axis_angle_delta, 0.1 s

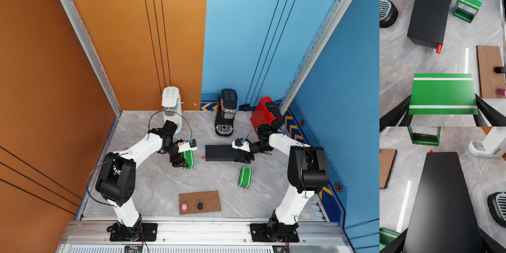R 358 -184 79, 11 75 -66, 99 -4 12, 81. L 313 86 109, 2 -56 -83, -99 -11 5, 88. Camera -123 59 877, 64 1 -76, 1 -100 0

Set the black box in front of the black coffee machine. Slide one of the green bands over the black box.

right position: -2.1 1.8 1.0; rotation: 0.63 0.74 0.24 8.6; gripper: 3.9
left position: 1.3 -1.0 0.5; rotation: 0.08 -0.93 0.36 2.8; gripper: 4.7
